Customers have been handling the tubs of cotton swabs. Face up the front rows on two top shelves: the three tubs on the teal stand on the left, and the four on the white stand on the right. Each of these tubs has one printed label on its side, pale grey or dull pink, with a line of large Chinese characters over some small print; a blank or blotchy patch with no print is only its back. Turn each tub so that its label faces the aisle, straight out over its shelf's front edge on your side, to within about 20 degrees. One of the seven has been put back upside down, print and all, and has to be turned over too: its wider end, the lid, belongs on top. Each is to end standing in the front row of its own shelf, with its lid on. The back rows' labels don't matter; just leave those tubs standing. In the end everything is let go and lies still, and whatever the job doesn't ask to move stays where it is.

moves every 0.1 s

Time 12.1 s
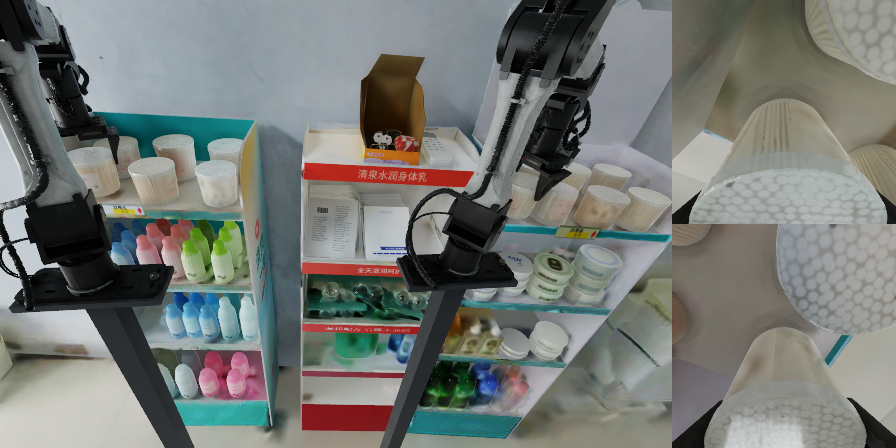C535 R609582411503600503540501408079 L369585413499600502583500556088

hold
hold
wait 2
R501507499497501503500
R503515499495502505500
R503515499495502505500
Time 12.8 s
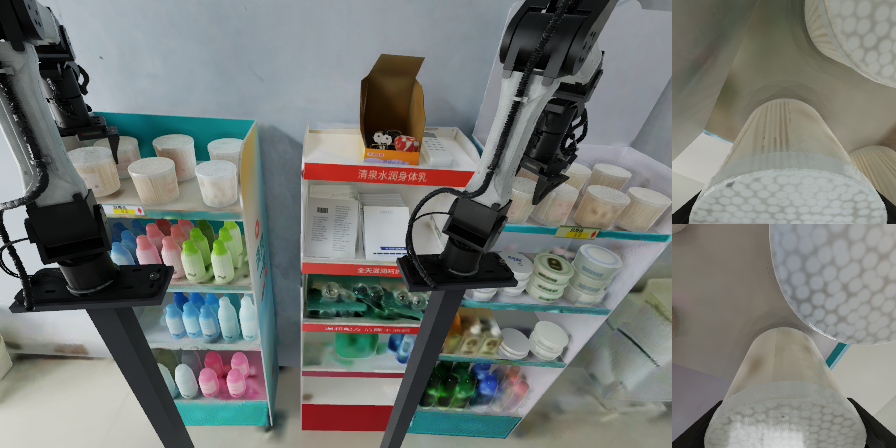C535 R609585410499600499539499408079 L369585413498600503583500556088

R504508500497501503500
R505502501500501500516
R504502501500501500516
R504501501500501500510
R504500502
